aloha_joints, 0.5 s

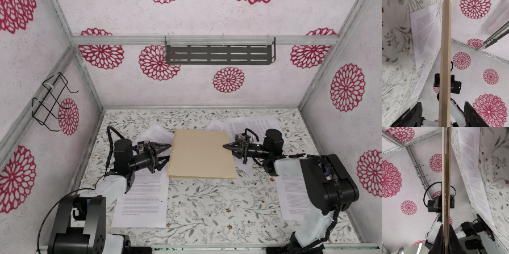R joints 10 105 46 48 -67 101, 366 -77 162, 20 98 -8, -36 0 -93, 6. L joints -2 81 33 26 55 -91, 337 153 175, 50 -84 -21, 39 -1 92, 53. Camera -131 70 883, 64 -1 -77, -1 -100 0
[-0.039, 1.406, 0.572, 0.447, 0.952, -1.595, 0.57, 0.176, 1.834, 0.802, 0.842, -1.175, 1.764, 0.07]

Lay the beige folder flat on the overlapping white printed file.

[-0.144, 1.520, 0.620, 0.573, 0.836, -1.668, 0.00, 0.177, 1.829, 0.802, 0.834, -1.171, 1.764, 0.00]
